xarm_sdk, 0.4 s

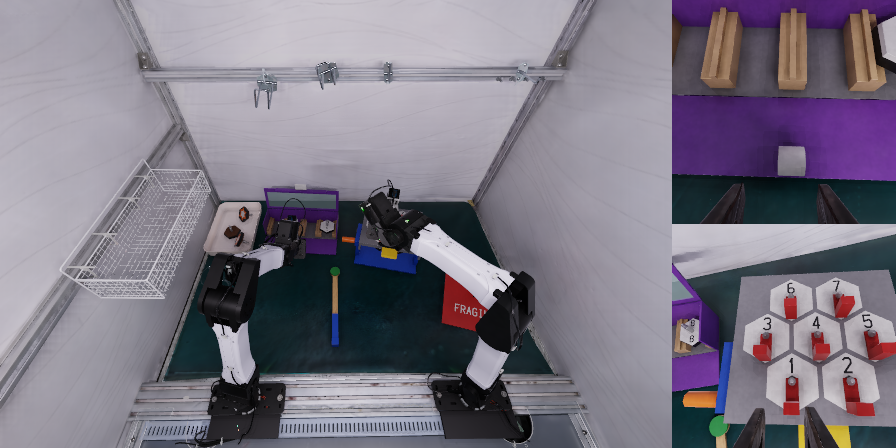R 406 -89 254, 72 -10 -69, -23 -97 -10, 25. L 481 212 60, 67 -3 -74, -6 -100 -1, 42. Camera -133 64 887, 66 -1 -75, -2 -100 0
right.set_servo_cartesian([406.5, -88.6, 254.4, -172.1, -45.7, -19.0])
right.set_gripper_position(231)
left.set_servo_cartesian([481.3, 212.5, 60.3, -179.3, -42.0, -3.7])
left.set_gripper_position(382)

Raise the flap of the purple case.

right.set_servo_cartesian([406.5, -88.7, 254.4, -172.0, -45.8, -19.1])
right.set_gripper_position(229)
left.set_servo_cartesian([486.0, 206.1, 65.0, -180.9, -43.1, -4.2])
left.set_gripper_position(389)
